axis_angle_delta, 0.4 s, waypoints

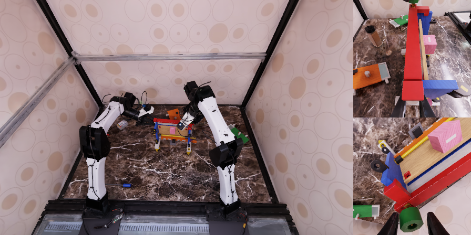R 399 -135 247, 24 10 -97, 64 73 23, 38. L 419 82 197, -8 -86 -50, -100 10 0, 20. Camera -121 -72 885, 64 2 -77, 2 -100 -1

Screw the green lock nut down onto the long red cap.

right position: -0.1 0.0 0.1; rotation: 0.95 -0.33 0.00 0.4; gripper: 2.7
left position: 0.0 0.0 0.0; rotation: 0.73 -0.68 0.07 0.1; gripper: 0.0
